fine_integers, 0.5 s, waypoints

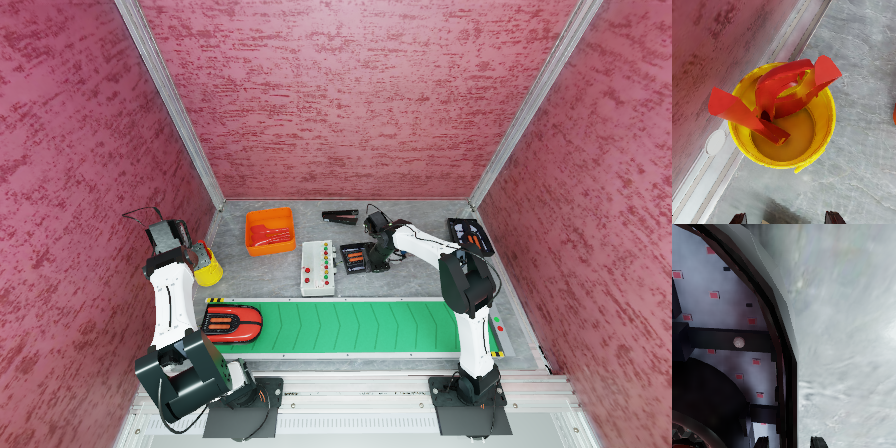R 376 -58 47, 5 26 -96, -96 -24 -12, 18. L 312 480 204, 53 31 -79, 50 -87 0, 36. Camera -120 67 892, 64 -1 -77, -1 -100 1
37558,-5780,4669,-22918,17647,1734,1816,31165,47953,20404,-27268,-7250,-9304,3557

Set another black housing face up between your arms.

37624,-5395,4241,-22938,17513,1830,1210,31163,47950,20385,-27269,-7262,-9299,3432
